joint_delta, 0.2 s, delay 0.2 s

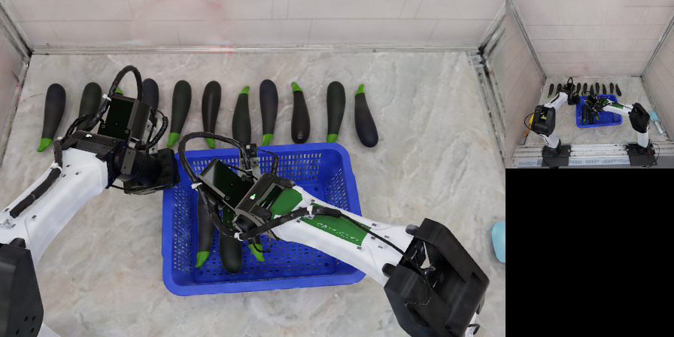R joints 53 114 85 -45 17 47, 303 13 82, 41 3 -91, -6 100 1, 39. L joints -14 98 68 -41 16 -23, 356 164 98, 23 -35 -91, -5 93 -37, 13. Camera 0 7 883, 43 0 -90, -1 -100 0

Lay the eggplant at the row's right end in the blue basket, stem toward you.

R503522470553499504494 L500500500500500500494
